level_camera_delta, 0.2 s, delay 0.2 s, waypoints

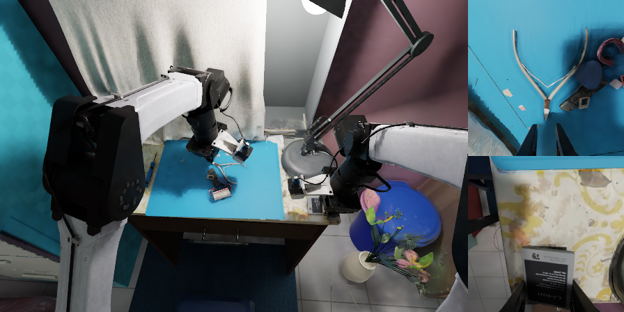R 209 554 260, -11 99 0, 5 0 100, 44. L -76 525 393, 3 100 6, -43 7 -90, 21. Camera 570, -2 80 60, 100 3 0

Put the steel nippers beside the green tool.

R500500500501501500509 L504522500501500500499
